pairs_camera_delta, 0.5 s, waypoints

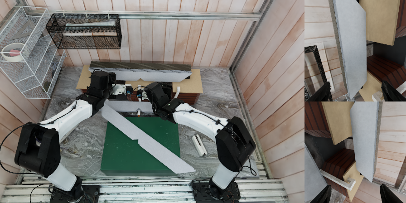R 53 -51 885, 11 -44 89, 12 -89 -45, 75. L -193 -98 906, 12 -44 89, -10 88 46, 75. Camera 898, 1 -56 -83

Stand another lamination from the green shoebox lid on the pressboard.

R: position x=+10 y=+121 z=-74 rotation rx=-27.8 ry=+3.1 rz=+14.5 grip=-2 | L: position x=+13 y=+83 z=-38 rotation rx=-28.9 ry=+1.1 rz=+15.8 grip=-2
